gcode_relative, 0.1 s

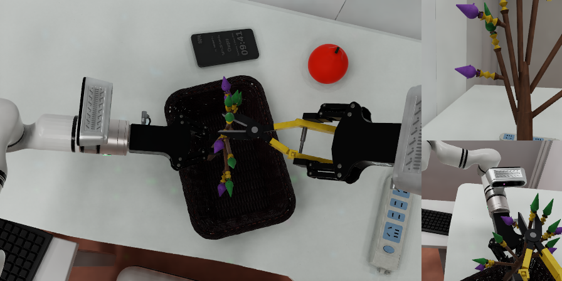R 318 -84 419, 6 69 -72, 99 2 10, 50. L 330 41 221, 20 -96 -17, -98 -21 1, 15. Camera 145 -1 1005, 24 6 -97, 24 -97 0

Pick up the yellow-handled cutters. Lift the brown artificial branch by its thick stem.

T1 G91 G1 X-1.6 Y-0.6 Z-0.7 A0.2 B-1.3 C-0.3 S46.5
T2 G91 G1 X0.0 Y0.0 Z0.0 A0.0 B0.0 C0.0 S0.0
